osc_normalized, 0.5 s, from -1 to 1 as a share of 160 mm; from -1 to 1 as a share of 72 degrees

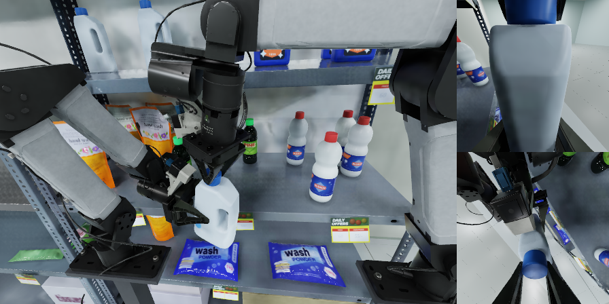R 55 86 216, 15 19 -97, 82 -57 2, 33. L 72 108 106, -31 -94 -13, -95 32 -7, 50. Camera -255 11 420, 89 13 -45, 12 -99 -5

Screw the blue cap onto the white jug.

[-0.002, -0.001, 0.000, 0.000, 0.000, 0.000, 0.33, -0.002, -0.002, 0.002, -0.003, 0.003, -0.005, 0.78]
